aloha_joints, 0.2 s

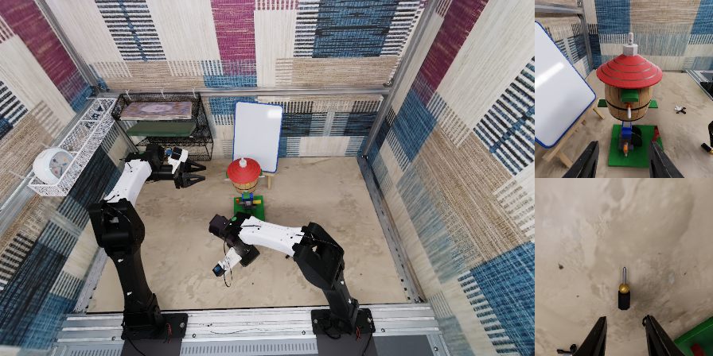R joints 60 115 90 -64 2 -72, 200 16 60, 2 0 -100, 75 66 1, 32. L joints 4 124 115 -72 81 83, 446 167 249, 8 -99 -15, -100 -8 -1, 45. Camera -107 -65 902, 62 -1 -78, -2 -100 -1
[0.063, 2.170, 2.010, -1.259, 1.421, 1.449, 0.49, 1.040, 2.004, 1.567, -1.121, 0.033, -1.260, 0.35]

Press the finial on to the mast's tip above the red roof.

[0.063, 2.170, 2.010, -1.259, 1.421, 1.449, 0.50, 1.064, 2.036, 1.578, -1.122, 0.081, -1.219, 0.34]
